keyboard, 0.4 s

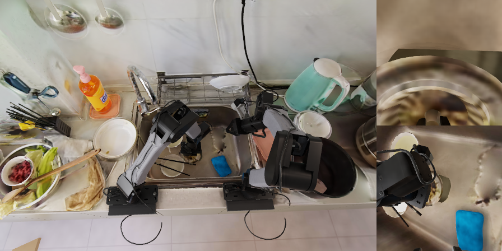R 178 772 394, -52 82 22, 84 45 31, 26. L 3 1022 373, -5 100 -4, 100 5 3, 12. Camera 848, -1 88 47, 100 1 0

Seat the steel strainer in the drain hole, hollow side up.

L> a1 f17 s2 x12
